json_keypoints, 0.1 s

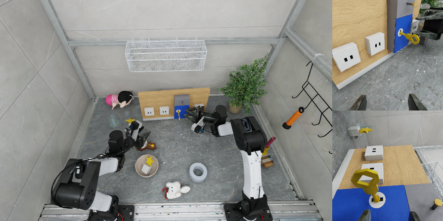R 471 -63 143, 25 97 5, 7 -7 100, 40. L 356 163 141, 74 -64 -20, -65 -76 -1, 50. Camera -132 49 879, 65 0 -76, -1 -100 -1
{"right": {"points": [440.3, -179.0, 137.1, 468.7, -61.0, 112.9, 472.8, -65.2, 173.1]}, "left": {"points": [266.6, 240.0, 164.8, 332.6, 136.8, 140.2, 378.6, 189.8, 141.1]}}

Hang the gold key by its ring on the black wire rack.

{"right": {"points": [451.2, -179.0, 124.2, 464.1, -59.8, 93.5, 463.5, -59.6, 154.0]}, "left": {"points": [266.7, 240.2, 164.9, 332.4, 136.6, 140.4, 378.7, 189.8, 141.3]}}
